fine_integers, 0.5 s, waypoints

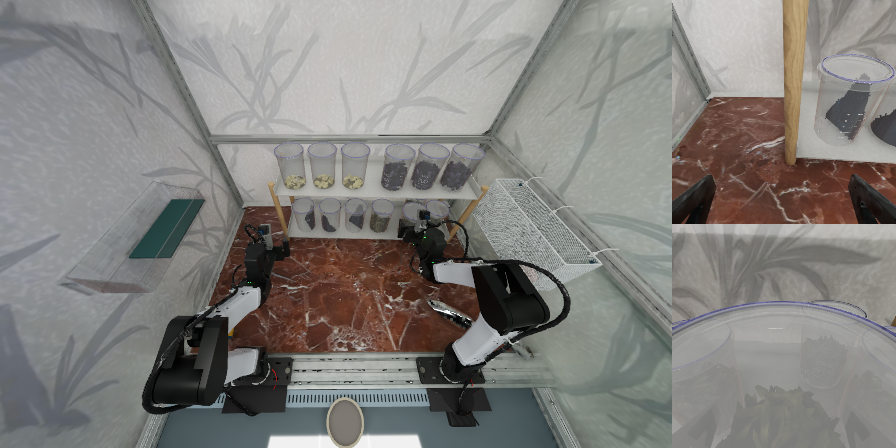R 488 -253 169, 99 3 -12, 3 -100 1, 88. L 402 300 170, 97 4 -26, 4 -100 0, 93. Camera -53 61 802, 64 0 -77, -1 -100 0
48761,-25267,16924,-23431,-448,-20698,8793,40181,29952,17020,-24728,-437,-18987,9330

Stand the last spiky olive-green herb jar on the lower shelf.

55337,-26214,16144,-22765,331,-21751,4714,40179,29954,17034,-24718,-441,-19001,9358
